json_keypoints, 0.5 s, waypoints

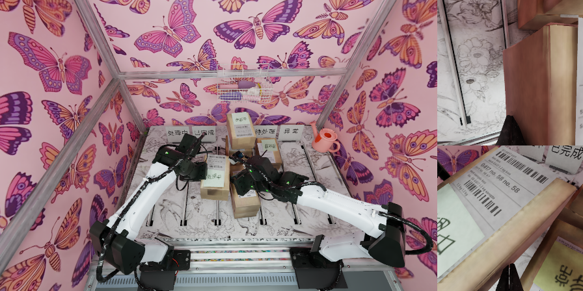R 245 30 239, 45 62 -64, 67 -71 -22, 0. L 267 152 227, 27 -29 -92, -12 -96 27, 0. Camera -98 80 887, 62 0 -78, -1 -100 -1
{"right": {"points": [190.9, -44.5, 315.6, 238.1, 37.4, 240.9, 251.4, 23.2, 236.4]}, "left": {"points": [234.6, 187.1, 337.3, 265.5, 142.4, 229.9, 267.8, 161.5, 224.5]}}

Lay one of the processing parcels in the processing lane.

{"right": {"points": [200.5, 29.2, 325.2, 247.5, 122.8, 265.8, 261.9, 110.0, 260.4]}, "left": {"points": [241.8, 240.1, 328.6, 270.5, 181.9, 227.1, 274.2, 200.1, 219.7]}}
